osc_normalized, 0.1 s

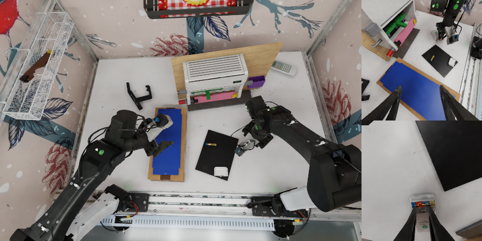R 256 -226 34, 0 0 -100, 73 68 -1, 22. L 224 116 199, 39 -66 -64, -86 -50 0, 71. Camera 0 5 853, 39 8 -92, 3 -100 -8

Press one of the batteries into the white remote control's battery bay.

[-0.003, 0.000, -0.012, 0.000, 0.000, 0.000, 0.53, 0.000, 0.000, 0.000, 0.000, 0.000, 0.000, -0.54]
